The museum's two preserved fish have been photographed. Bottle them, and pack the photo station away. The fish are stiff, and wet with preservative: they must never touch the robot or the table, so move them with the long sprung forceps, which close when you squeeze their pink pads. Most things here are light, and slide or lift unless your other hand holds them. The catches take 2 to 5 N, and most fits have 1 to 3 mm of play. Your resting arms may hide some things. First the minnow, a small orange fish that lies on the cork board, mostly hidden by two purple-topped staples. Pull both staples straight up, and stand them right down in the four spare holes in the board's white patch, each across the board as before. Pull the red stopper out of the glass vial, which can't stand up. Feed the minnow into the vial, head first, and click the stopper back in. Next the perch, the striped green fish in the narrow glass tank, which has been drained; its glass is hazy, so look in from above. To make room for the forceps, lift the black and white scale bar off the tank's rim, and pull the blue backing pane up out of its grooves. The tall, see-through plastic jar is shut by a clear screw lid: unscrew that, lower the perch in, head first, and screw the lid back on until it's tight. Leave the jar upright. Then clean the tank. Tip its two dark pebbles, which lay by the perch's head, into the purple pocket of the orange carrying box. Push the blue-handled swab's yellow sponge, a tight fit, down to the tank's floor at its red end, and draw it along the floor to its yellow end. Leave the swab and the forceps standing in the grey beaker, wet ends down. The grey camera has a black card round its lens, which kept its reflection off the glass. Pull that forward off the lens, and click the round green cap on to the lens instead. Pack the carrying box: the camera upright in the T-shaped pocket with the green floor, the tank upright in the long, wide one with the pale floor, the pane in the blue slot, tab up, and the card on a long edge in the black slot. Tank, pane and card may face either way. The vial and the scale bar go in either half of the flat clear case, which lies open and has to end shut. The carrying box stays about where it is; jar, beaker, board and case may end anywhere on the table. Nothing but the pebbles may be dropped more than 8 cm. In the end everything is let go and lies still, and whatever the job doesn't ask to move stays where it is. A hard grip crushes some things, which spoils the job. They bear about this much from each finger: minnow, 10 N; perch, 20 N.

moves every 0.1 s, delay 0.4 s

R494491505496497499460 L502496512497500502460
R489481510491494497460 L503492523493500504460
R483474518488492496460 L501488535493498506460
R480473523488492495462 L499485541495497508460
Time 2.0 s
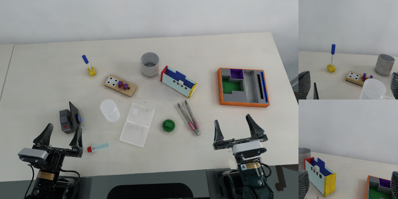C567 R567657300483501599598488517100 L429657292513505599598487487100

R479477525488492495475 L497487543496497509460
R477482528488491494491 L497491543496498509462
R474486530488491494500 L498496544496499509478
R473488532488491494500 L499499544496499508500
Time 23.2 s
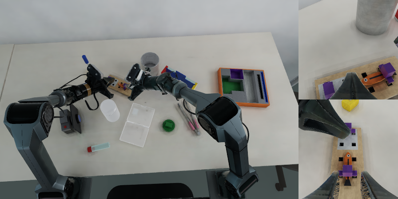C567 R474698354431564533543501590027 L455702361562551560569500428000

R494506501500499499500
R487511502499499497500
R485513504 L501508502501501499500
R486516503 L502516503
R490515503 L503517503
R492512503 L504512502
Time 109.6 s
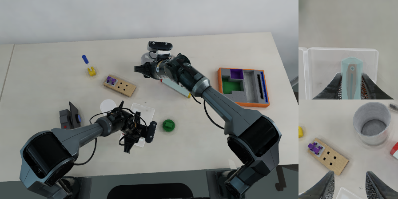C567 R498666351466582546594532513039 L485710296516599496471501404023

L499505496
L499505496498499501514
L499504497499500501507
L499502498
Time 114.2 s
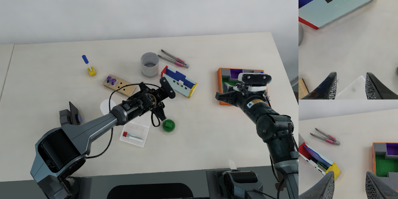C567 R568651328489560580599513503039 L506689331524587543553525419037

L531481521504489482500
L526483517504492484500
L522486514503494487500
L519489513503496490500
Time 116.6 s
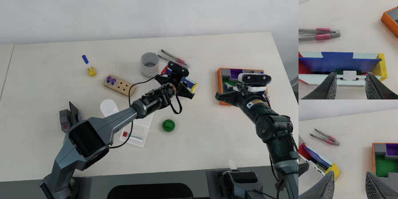C567 R568651328489559580599513503039 L529683348542566562583501444037

L501505504
L502511507
L503512508
L503516508
L502516508
L502514507
L501511506
L501510505
L502510506
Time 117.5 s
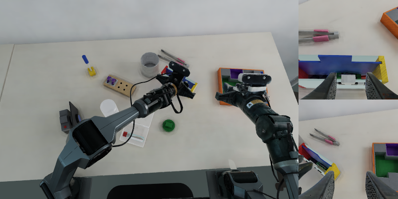C567 R568651328489559580599513503039 L531685350543566562582500443037

L502511506
L502512506
L500510505
L499508504
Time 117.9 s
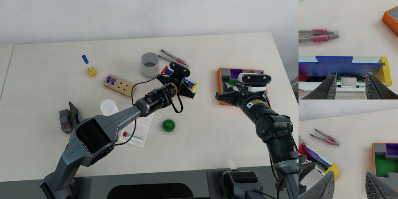C567 R568651328489559580599513503039 L532688351543566562582501443037

L499506503
L499505502
L499505502500500500476
L498504502500500500476
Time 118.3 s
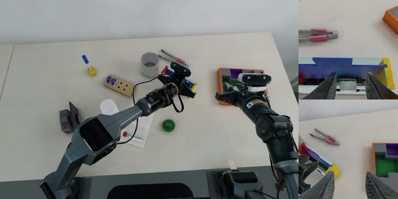C567 R568651328489559580599513503039 L533690352543566562582501443037

L498503501500500500487
L498503500499500501495
L499503499499500501495
L499503500500500501495
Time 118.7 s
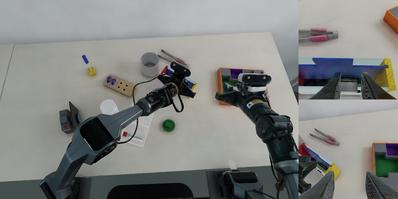C567 R568651328489559580599513503039 L533690353543565562582500443023

L499503500500500500505
L499503499
L499503499
L499502499
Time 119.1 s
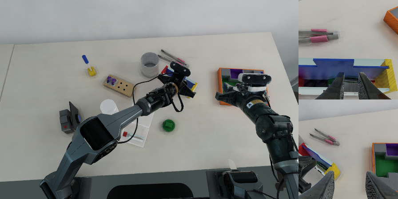C567 R568651328489559580599513503039 L533690353543565562582500443019

L499502499
L499502499
L499502499
L499502499
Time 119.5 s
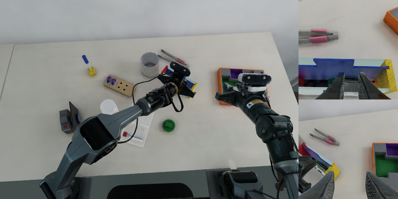C567 R568651328489559580599513503039 L533690353543565562582500443019

L499502499
L499502499
L499502499
L499502499
hold
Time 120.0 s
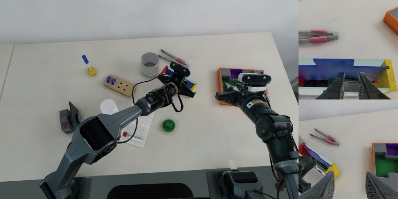C567 R568651328489559580599513503039 L533690353544565563582500443019

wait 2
L499492500
L498483500499499501500
L490476497497497503500
L483470495495495504500
L474476491492494504500
L468484487490493505500
L472490489492494504500
L472498486490494505500
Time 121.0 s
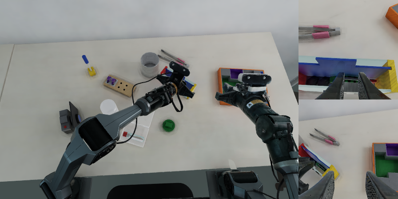C567 R568651328489559580599513503039 L530689351540569561583501444019

L472500483489495505500
L475498484490495504500
L474499482490495504500
L473500479489495504500
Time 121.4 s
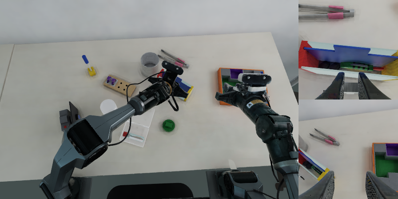C567 R568651328489559580599513503039 L520688346530578555587501451019

L476499480490496503500
L476499478489496503500
L476499476489496503500
L478499477489496503500
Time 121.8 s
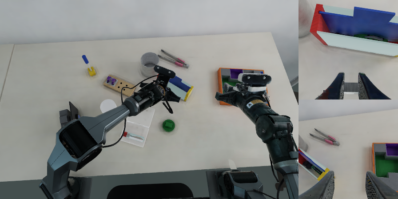C567 R568651328489559580599513503039 L510691339520587545590502457019

L478499475489497503500
L477500473488497503500
L479499474488497503500
L479500472488497503500
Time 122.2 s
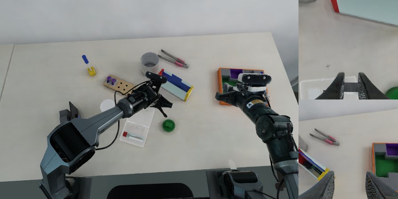C567 R568651328489559580599513503039 L501694331512594533592502462019

L481500472488497502500
L483499474489498502500
L489497482492498501500
L493499486494499500500
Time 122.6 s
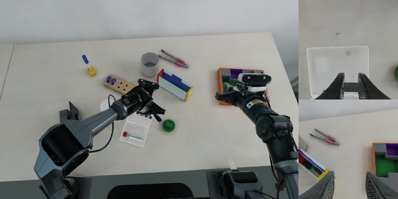C567 R568651328489559580599513503039 L493697321505598519594502466019

L495500490496499499500
L497501491496500499500
L499500493497500498500
L500498495498500498500
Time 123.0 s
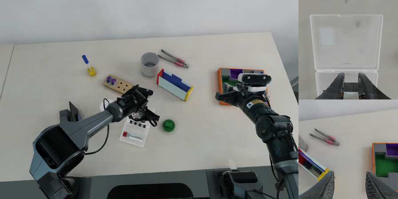C567 R568651328489559580599513503039 L487699312500600507595502469019

L500498496498500498500
L501497497
L501497497499500498500
L502497498499500498500
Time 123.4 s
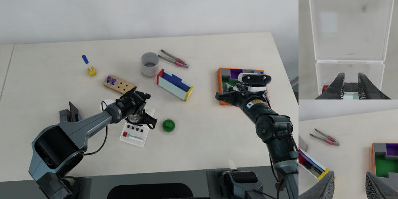C567 R568651328489559580599513503039 L484701308499600501595502470019

L504496500
L505495502
L505494502
L505494503
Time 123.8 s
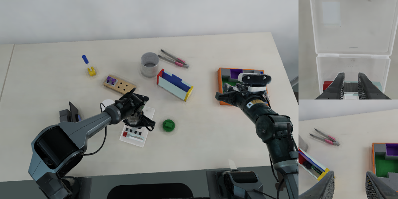C567 R568651328489559580599513503039 L482703306497600498596502471019

L505494503
L505494503
L505494503
L505495503
L504496503
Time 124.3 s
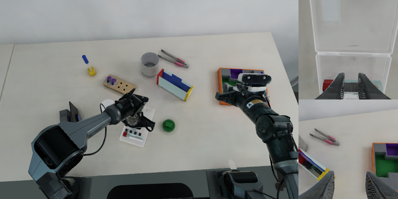C567 R568651328489559580599513503039 L482703305497600497596502471019

L502497502
L501498501
hold
hold
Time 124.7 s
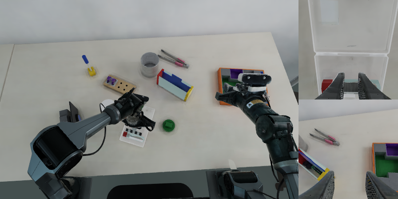C567 R568651328489559580599513503039 L483702306499600498596500471019

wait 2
L499507499496500502500
L498513497493500503500
L497514497493500503500
L497515496495500503500
L498515497497500502500
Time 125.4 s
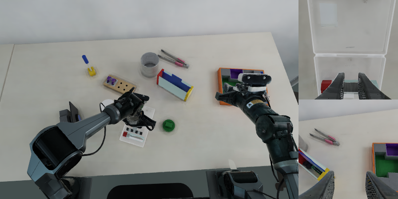C567 R568651328489559580599513503039 L483702306500600498596500470019

L499515498497500502500
L500512499
L500512499
L501511500
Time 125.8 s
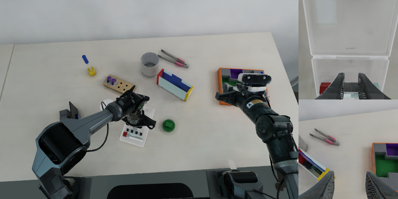C567 R568651328489559580599513503039 L483705306498600493596500471019

L500513500
L500514500
L500512499
L499509499
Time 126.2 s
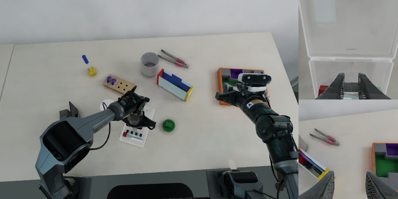C567 R568651328489559580599513503039 L483707305497600491596500471019

L499507498
L498507498
L498507498500501501514
L498507498500501501513
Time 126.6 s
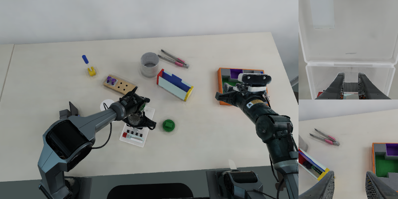C567 R568651328489559580599513503039 L483709306497600491596500471019

L499506498500500501508
L499503499
hold
hold
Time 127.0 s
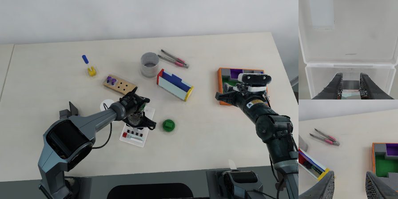C567 R568651328489559580599513503039 L483710306497600491596500471027

hold
hold
hold
hold
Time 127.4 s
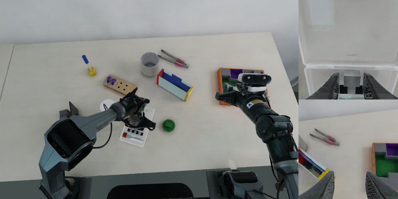C567 R568651328489559580599513503039 L483711305496599490596501471031

R494503505497495498485 L499490501
R489506510495491496485 L499480502
R482509516494485494492 L502467506502499499500
R478512520492482493500 L505457511504498497500
R483508515494486495500 L504466509503499498500
R481508515495485495500 L508476516508496494468
R478510517495483495500 L513483524512494491468
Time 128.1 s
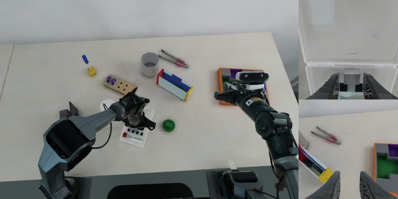C567 R566653330487561578599511508025 L483709305497600491596500471031

R472515521494479494500 L518484532516492488482
R470516521494477494500 L520485537518491486500
R468517521495476495500 L519486538518491485500
R467518521496476496500 L517487538518491485500
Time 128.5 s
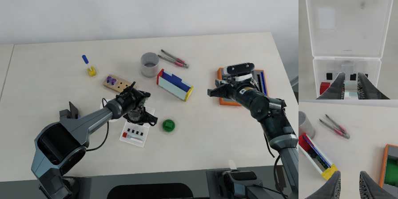C567 R560657336478568570597506524024 L485700309501600496596498473009

R466520520497476497500 L516486538517491484500
R466521520498475498500 L516485538517491484500
R476513513499483499500 L511487527512494488500
R475514512499483500500 L510487526512495489500
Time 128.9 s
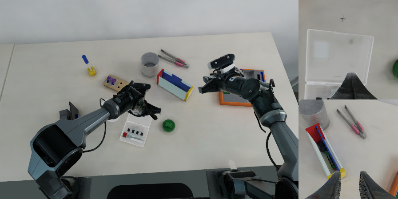C567 R551663343467574559588502547024 L491698319514598515598489481000

R472517513500482500500 L510487527513495488500
R475515512500484500500 L509487525511495489500
R475520511500485500500 L509486526511495488500
R474523512500486501500 L508486526512495488500
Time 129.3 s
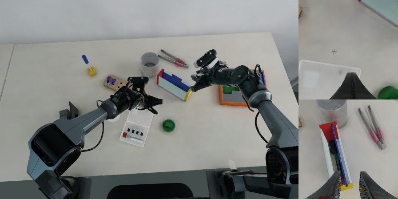C567 R542670349457576548575501566024 L495696329525592532597478487000

R476523511500488501500 L507488524511495489500
R483513506500492501500 L509487527512495487500
R491503503501496501500 L510486530513495485500
R496497502 L510483533515495483500
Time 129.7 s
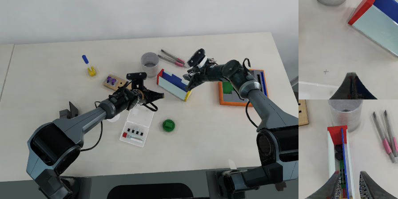C567 R535677353450577540564501577024 L498693337533584544594469489000

R497496502 L510481532515495482500
R497496501 L507484523511497486500
R498497501 L506484520509497487500
R498497501 L505485518509498489500
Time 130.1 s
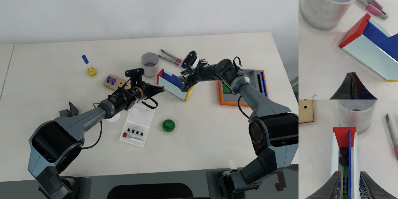C567 R530683355447577535557502582024 L501690345541572557590458489000

R498498500 L505485518509498489500
L503488514507498491500
L503490512506498492500
L503492511505499493500
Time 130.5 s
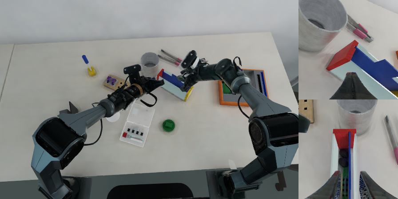C567 R530682355446576536557501582024 L503687352548558566583446487000

L503493512505499493500
L503492512505499493500
L504491512506499493500
L505489512506499493500
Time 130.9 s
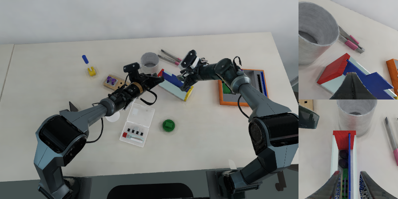C567 R530682355446576536557501582024 L505685356551548571579441483000

L504489510505500494500
L503489508504500496500
L501490506503499497500
L502490505503500498500
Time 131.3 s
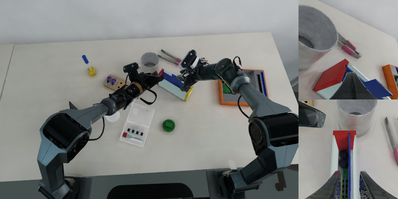C567 R530682355446576536557501582024 L505685359553543573575437482000

L502491505503500499500
L502491504503500499500
L501492504
L500495502
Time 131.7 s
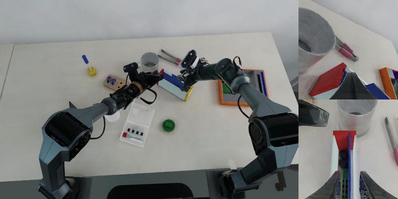C567 R530682355446576536557501582024 L506685360554540574573435481000

L499497502
L499498501
hold
hold
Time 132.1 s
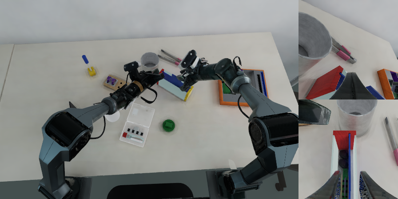C567 R530682355446576536557501582024 L506683361555538574573435480000

hold
R498508502 L504508502
R495515503499499500500 L507517504
R494520504 L508523506
R495522505 L507525506
R496517505 L506520504
R498513504 L506514503
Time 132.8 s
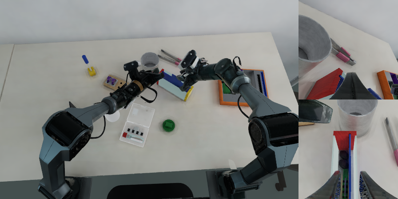C567 R529682355446576536556501583024 L506683362555537575573435479000

R498511503 L504513500499500501500
R499511502 L502515498498500502500
R500509501 L500522495495500503500
R501507501 L499527493494501504500
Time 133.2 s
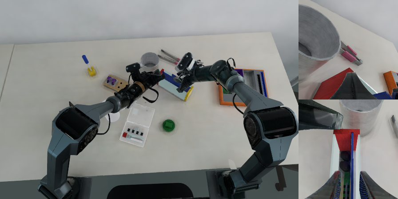C567 R527688356445576534555502583024 L507690364554538575573435480000

R501505500 L500523493494501504500
R501505500 L498529491493501505500
R502504500 L497534489492501506500
R502504500 L497537488491501507500
